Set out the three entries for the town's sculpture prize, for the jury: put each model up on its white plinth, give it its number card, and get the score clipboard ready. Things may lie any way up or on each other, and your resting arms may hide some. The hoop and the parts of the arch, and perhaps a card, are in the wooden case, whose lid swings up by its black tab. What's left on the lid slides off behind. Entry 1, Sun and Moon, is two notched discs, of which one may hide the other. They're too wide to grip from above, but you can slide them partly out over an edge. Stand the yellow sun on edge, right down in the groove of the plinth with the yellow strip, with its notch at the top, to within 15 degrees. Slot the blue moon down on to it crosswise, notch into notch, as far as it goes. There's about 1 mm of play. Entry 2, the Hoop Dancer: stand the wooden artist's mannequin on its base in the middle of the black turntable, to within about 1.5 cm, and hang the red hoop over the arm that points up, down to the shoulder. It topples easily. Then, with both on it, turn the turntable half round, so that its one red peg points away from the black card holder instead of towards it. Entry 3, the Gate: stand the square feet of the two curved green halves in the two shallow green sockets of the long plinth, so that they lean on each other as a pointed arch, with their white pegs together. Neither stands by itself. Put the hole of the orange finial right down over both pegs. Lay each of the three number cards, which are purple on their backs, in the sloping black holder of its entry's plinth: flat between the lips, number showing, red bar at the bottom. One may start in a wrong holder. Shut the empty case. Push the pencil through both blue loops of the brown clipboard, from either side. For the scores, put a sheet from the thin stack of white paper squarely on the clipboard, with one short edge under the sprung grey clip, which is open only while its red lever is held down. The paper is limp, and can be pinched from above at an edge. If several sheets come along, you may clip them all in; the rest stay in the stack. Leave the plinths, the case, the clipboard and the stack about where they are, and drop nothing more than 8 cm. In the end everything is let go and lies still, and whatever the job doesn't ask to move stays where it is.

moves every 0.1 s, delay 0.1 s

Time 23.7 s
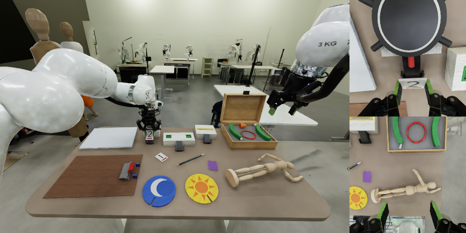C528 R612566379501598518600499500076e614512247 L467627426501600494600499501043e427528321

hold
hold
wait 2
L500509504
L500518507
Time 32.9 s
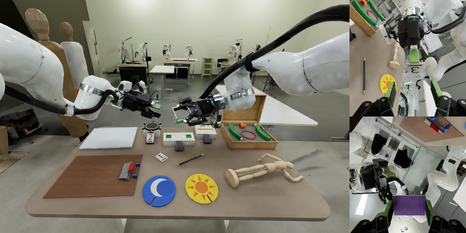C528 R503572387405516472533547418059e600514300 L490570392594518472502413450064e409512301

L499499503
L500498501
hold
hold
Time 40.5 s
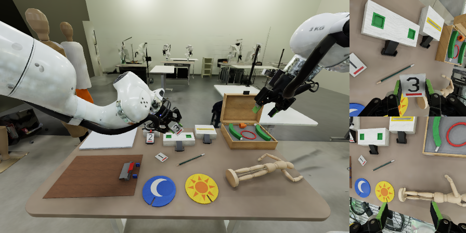C528 R596567380473595517596526512076e601511250 L508597398554578531574438527043e412509287

R519500498500504492500 L499514507505504515490
R532497496500507485500 L502520510505504520490
R519499497500505491500 L501513508504503515490
R521499497500504490500 L503524514505504522490
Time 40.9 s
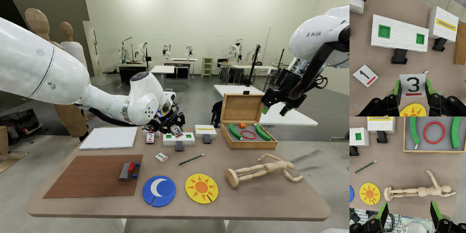C528 R606566379489598518599510505076e599511249 L508603401536586535588456517043e417511292

R519499498500504492500 L504536518506508529490
R516499498500503492500 L507548524505506529490
R504500499 L511546526504505522490
L504536520501503513490
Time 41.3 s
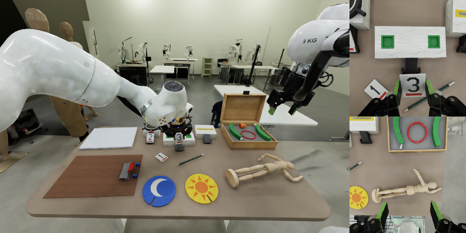C528 R612566379500598518600500501076e597512248 L511619407507592538599490506043e427517302

R502501499 L501524516501501508490
L501509507501501504490
L499502503
L499499502
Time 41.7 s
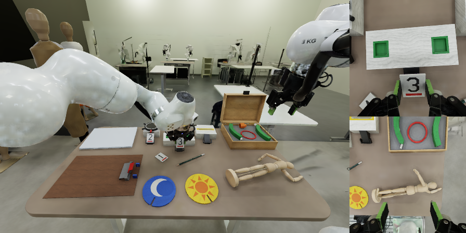C528 R612566379500598518600500501076e597512248 L512628411499592539600500503043e435523309

L498500502
L498500501
L498500501
hold
hold
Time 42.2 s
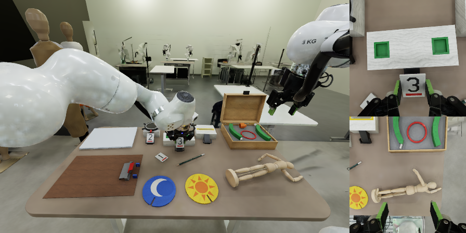C528 R612566379500598518600499500076e597512248 L512627412499592539600500503043e435523309

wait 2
L499509504
L499517507499499500490
L500517508
L502510506
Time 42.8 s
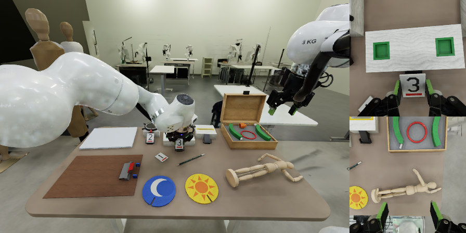C528 R612566379500598518600499500076e597512248 L511632413498592539600501504043e436525310

L501503502
L500505502
L500504502
L501502501
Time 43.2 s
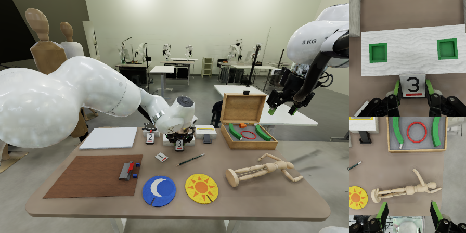C528 R612566379500598518600499500076e597512248 L511634415498592539600501504043e437526312

hold
hold
L500500500500501500514
L500500500500501500513
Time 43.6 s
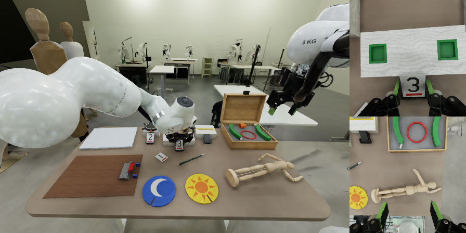C528 R612566379500598518600499500076e597512248 L511634415498592539600501504043e437527312

L500500500500500499513
L500501500499500499508
L500488496
L500474492
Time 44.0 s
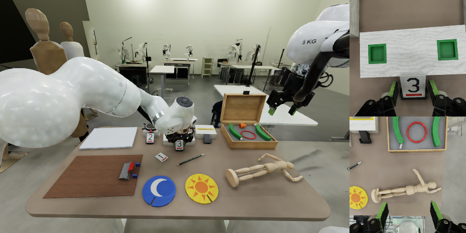C528 R612566379500598518600499500076e597512248 L511634415499592539600500504056e436526311

L494465485498495499508
L488469481495491498508
L478488479490482494506
L472501479487475491500
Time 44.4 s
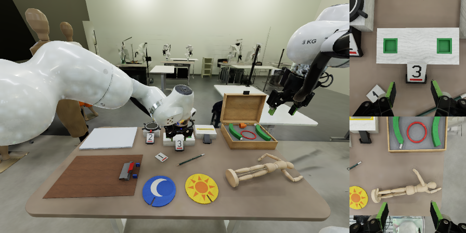C528 R612566379500598518600499500076e597512248 L508622409498594534599497514064e432521307

L467509479486473492500
L468506479486472493500
L471504478486473495500
L471504480486474496500
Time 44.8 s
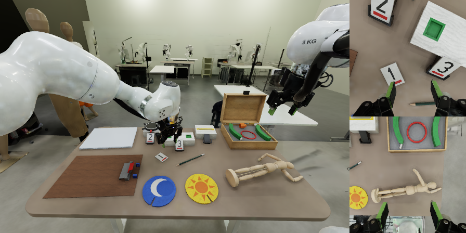C528 R612566379500598518600499500076e597512248 L495624400499599514584494553064e426518304

L478504484490480498500
L484502488492486499500
L494500494497493499500
L497500498
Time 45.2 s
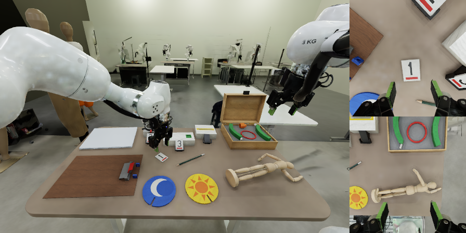C528 R612566379500598518600499500076e597512248 L487626395500600500567500574064e423516303

hold
hold
hold
hold
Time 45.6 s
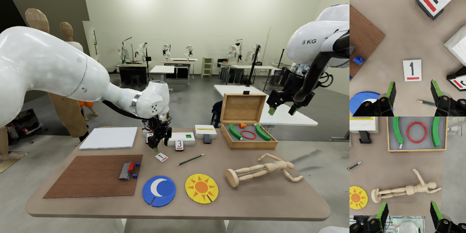C528 R612566379500598518600499500076e597512248 L487626394501600500567500575064e423516303

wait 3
L500512500
L500525500
L501532501
L502528501
L501516500
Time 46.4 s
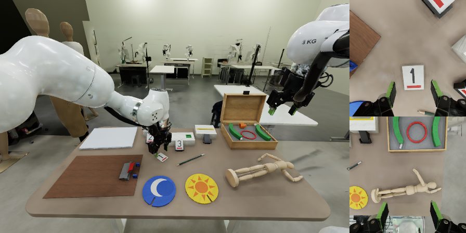C528 R612566379500598518600499500076e597512248 L487636394500600500567500575064e425518306

L501511500
L501507501
L501507501
L501504501499500500460
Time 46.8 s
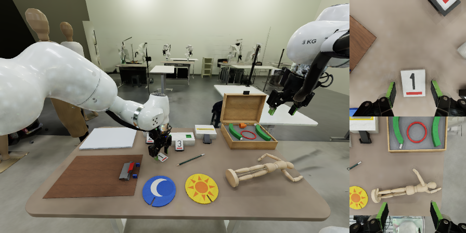C528 R612566379501598518600499500076e597512248 L487639394500600500567500575064e426519307

L501502500499500500460
L501500501499500499460
L500500501500500500460
L500500501500500500460
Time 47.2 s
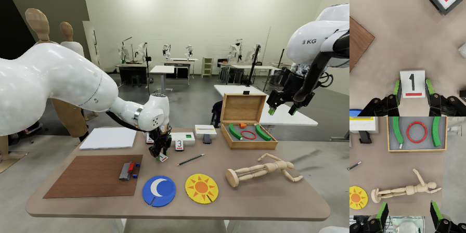C528 R612566379501598518600499500076e597512248 L487640394501600499567500575043e426519307

L500500500500500500460
L500500500500499500460
hold
hold
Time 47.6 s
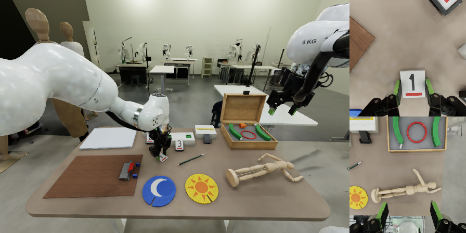C528 R612566379501598518600499500076e597512248 L487640394501600499566500575043e426519307

hold
L501486501
L502472501500501500490
L516464507504506500490
L529468514508511501490
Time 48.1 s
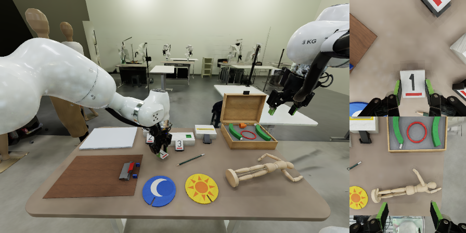C528 R612566379501598518600499500076e597512248 L488633395501600501568499573043e426518306

L546477522512515502490
L553479528513518502490
L556482531514519503490
L556487530514519504490
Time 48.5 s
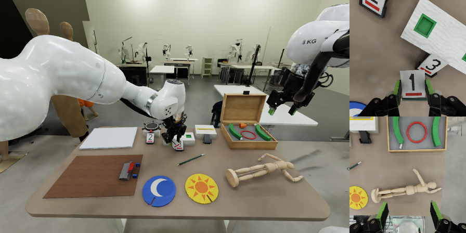C528 R612566379501598518600499500076e597512248 L507622404501598517583489554043e431521307

L558494531515519506490
L559498532515519506490
L558504532515518508490
L557508532516518508490
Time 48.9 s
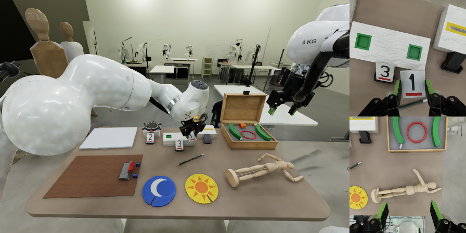C528 R612566379501598518600499500076e597512248 L531620416502593537596488525043e444532313

L552512529514516508490
L547514526513514508490
L533510521509509506490
L526507514507506504490
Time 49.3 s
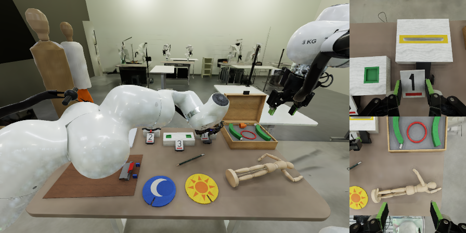C528 R612566379501598518600499500076e597512248 L551626427502585553600497501043e457550319

L511501507503503503490
L503498504
L499498500
L500498500
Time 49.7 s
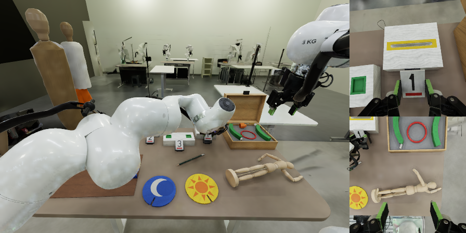C528 R612566379501598518600499500076e597512248 L556627429502582557600500497043e461558320

hold
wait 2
L500508503
L500517506
L501517507
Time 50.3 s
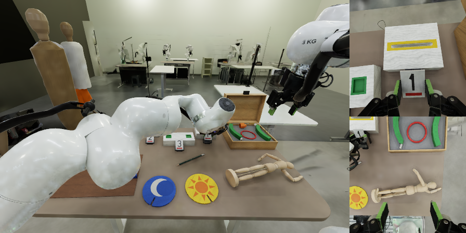C528 R612566379501598518600499500076e597512248 L555629430501582557600501497043e461559320

L503510506
L502502503
L501504502
L501504502
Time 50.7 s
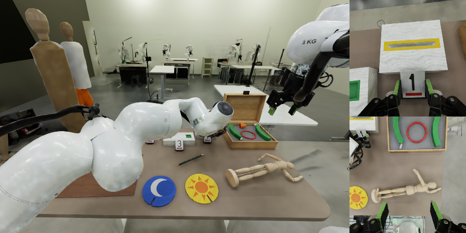C528 R612566379501598518600499500076e597512248 L556633432501582557600500497043e462562322

L501502502
hold
hold
hold
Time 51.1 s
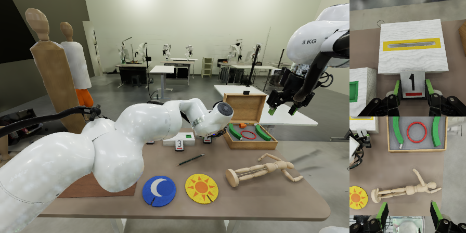C528 R612566379501598518600499500076e597512249 L556633432501582557600500497043e462563322

R506510511499499500466 L500500500500500499514
R513521522498497500466 L500500500500500500513
R521534537496496500468 L500500500500500500513
R525537543495495500477 L500500500500500500508
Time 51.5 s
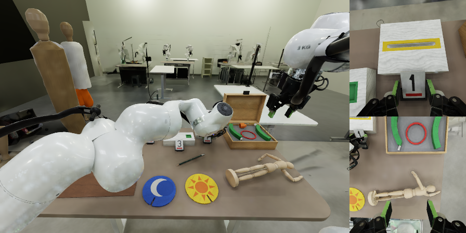C528 R615572384500599516600499503061e599510255 L556633432502582557600500497052e462563322

R525535543496495499485 L500487493
R525535542496495499494 L500473487
R524535541496495499500 L487462485497500500500
R524536542495495500500 L474462488495500501500
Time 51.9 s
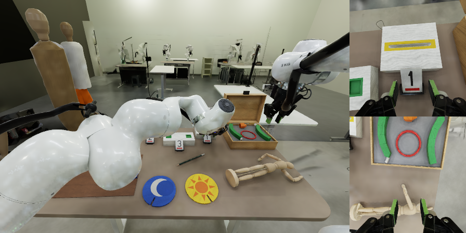C528 R625588401500600510599499510042e606509277 L556626429502582557600500497056e460557320

R525536543496495500500 L454471497492500500500
R525536542496495500500 L442475501490500500500
R522532537496496500500 L435477500489500500500
R520528534496496500500 L436476497490501500500
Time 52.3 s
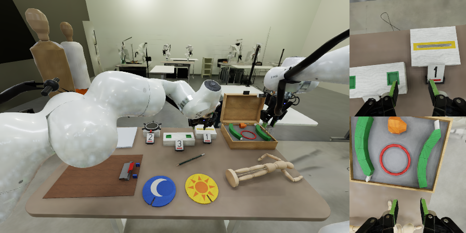C528 R636606419500600503598499518042e614514300 L533612429501589545600500498056e447538317

R515519524497497500500 L438477490491501500500
R511513518 L438478488491500500500
R505505508 L436478487492500500500
R502501503 L437479485493500500500
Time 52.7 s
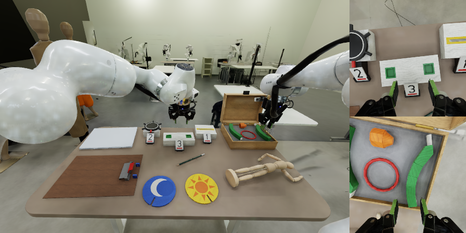C528 R640612427500600501598500520042e618520311 L507602426501594534600500498056e431523311

L438480482494500500500
L438480481495500500500
L438480480495500500500
L438481478495500500500
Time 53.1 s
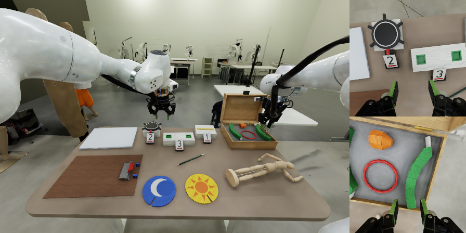C528 R640612427500600501598500520042e618520312 L484594420500596527600500499056e419515302

L439482476496500500500
L440481476497500500500
L440483474497500500500
L439483473497500499500
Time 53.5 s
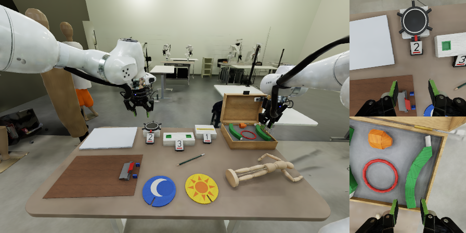C528 R641612427500600501598500520042e618520312 L459585411500598522600500499056e407509288

L440483472
L440483471498500500500
L441484469
L441484470498500501500
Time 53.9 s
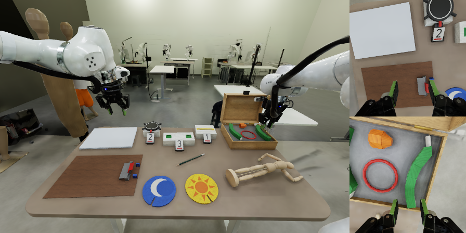C528 R641612427500600501598500520042e618520312 L434578399501598519600499499056e397508272

L441485469
L441485468
L446487470
L451488472499499500500
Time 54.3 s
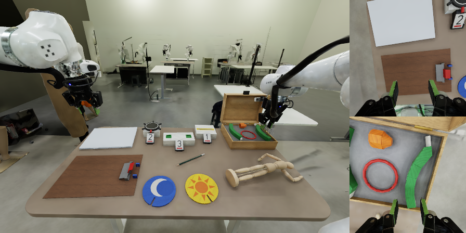C528 R641612427500600501598500520042e618520312 L410571387501598518600499500056e390510257

L464492480
L474494485
L488499493
L495500497
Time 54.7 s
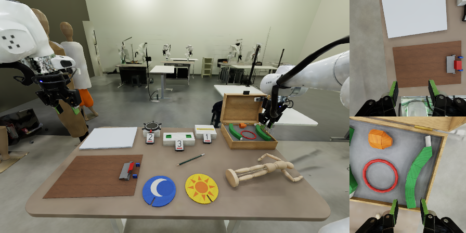C528 R641612427500600501598500520042e618520312 L396567379501599517600499500056e387513249

hold
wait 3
R500512500
R500524501500499500500
R500531502
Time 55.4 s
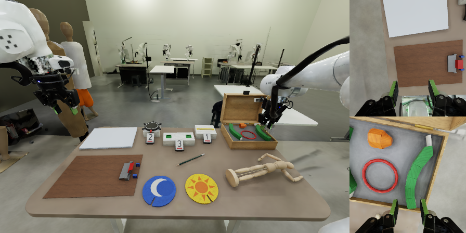C528 R640614427500600500598500520042e618520312 L395567379501599517600499500056e386513248

R501527502
R501516500
R501511500
R501508500
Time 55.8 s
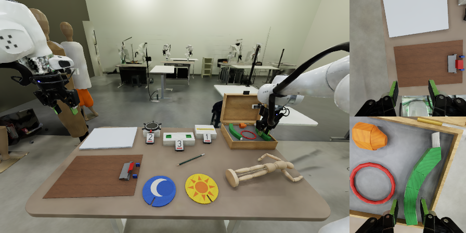C528 R640624427499600500598500521042e619522315 L395567379500599517600500500056e386513248

R500507500
R500503500500500499460
R500500500500500499460
R501499500500500500460
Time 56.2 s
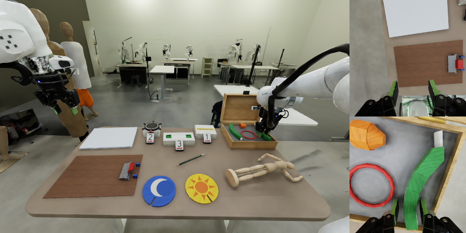C528 R640626428500600500598500521035e619523316 L395567379500599517600500500056e386513248

R501500499500500500469
R501500499500500500477
R500500500500500500477
R500500500500500500477
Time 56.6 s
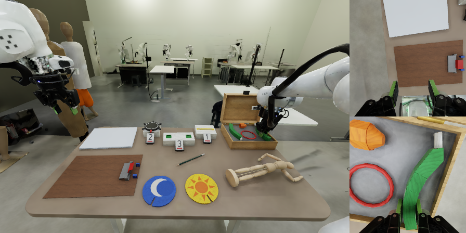C528 R641626428500600500598500521023e619522315 L395567379500599517600500500056e386513248

R499486499 L519499502500500499490
R498472498 L538497504500501499490
R484467484 L559495506501501497492
R470474470 L563494507501501495500
R456485459501499501490 L564493506501502492500
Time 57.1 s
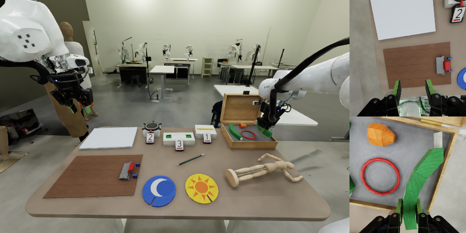C528 R637616424500600500598500522023e617519309 L413566381503598518600497499046e388512251

R453485458502498502490 L565493506501502491500
R451484458502497503490 L566493507502503488500
R449484461502497503490 L566494507502504486500
R446484464502495504490 L565494507503504483500
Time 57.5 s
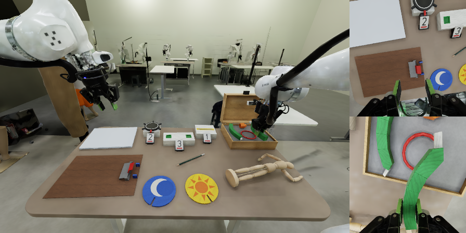C528 R617609407496600501597503525023e609511291 L440563383518596520598483495046e389510256

R446484466503494505490 L565493507504505482500
R445483469503493507490 L567493506505506479500
R444483471504492507490 L566494506505506477500
R441483475505491508490 L560495507505506477500
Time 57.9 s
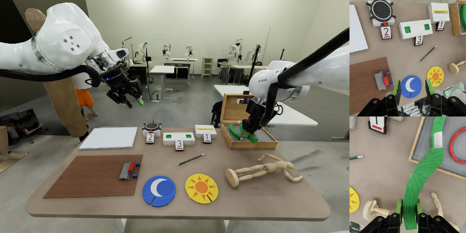C528 R594602393488599504593510535023e604508274 L468560386545586524589457486046e389509261

R440483477505490509490 L555495506505506478500
R439482482506489510490 L541496505504504483500
R439482485507488510490 L529497504503503487500
R437483490509488511490 L512497502501502493500
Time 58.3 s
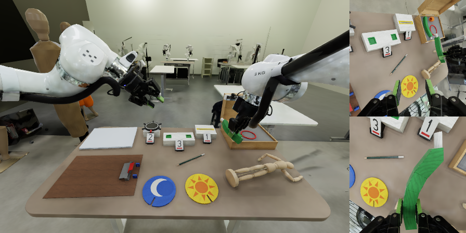C528 R568595384474596509585518550023e603509262 L488559388568569525574436477046e389509267

R437483491510487512490 L503497501501501497500
R437483496512486512490
R437483499513485513490
R436483503515485513490
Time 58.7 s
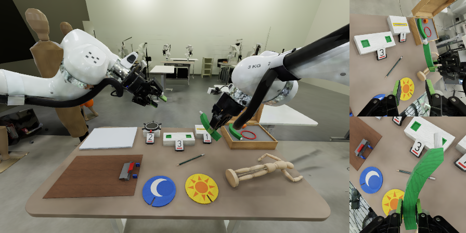C528 R541587381456588516569522569023e604509258 L490558389571566525571434475046e389509268

R436484506515485513490
R441485510515487512490
R445486511515488512490
R461490510512492509490
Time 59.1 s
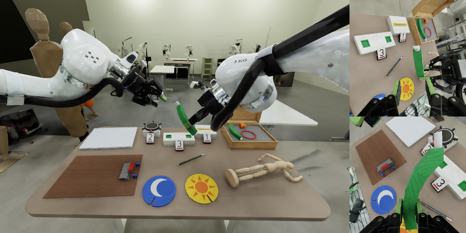C528 R516580382437574522549516586023e605508263 L490558389571566525571434475046e389509268

R471492507509494507490
R487495504505497503490
R495497502
hold
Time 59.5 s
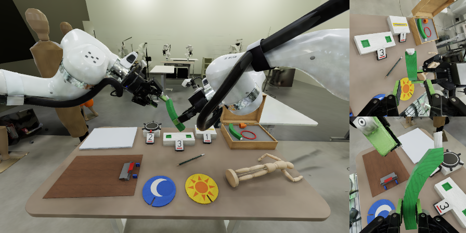C528 R506578385429566525541510591023e603508268 L490558389571566525571434475046e389509268

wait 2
L510510503
L519519506
L526525509499500499500
L524522510
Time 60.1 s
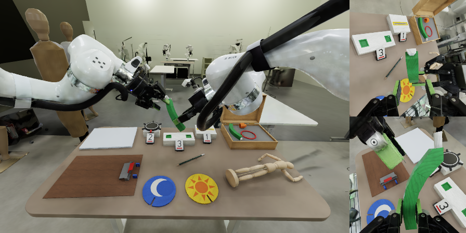C528 R506578385430566525541510591023e603508268 L495563389571566525571434476046e391508271

L515511507
L510506505
L506503503
L506504503
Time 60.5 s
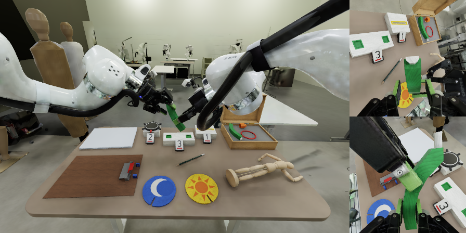C528 R506578385430566525541510591023e603508268 L500569392571566524571433476046e396508276

L504502503500500500460
L503500502500500500460
L501499501500500500460
L501500501500500500465
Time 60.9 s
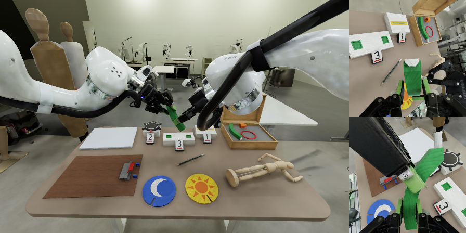C528 R506578385430566525541510591023e603508268 L501569392571566524570433476030e397508276

L500500501500500500474
L500500501500500500475
L500500501500500500475
R500500500500500500515
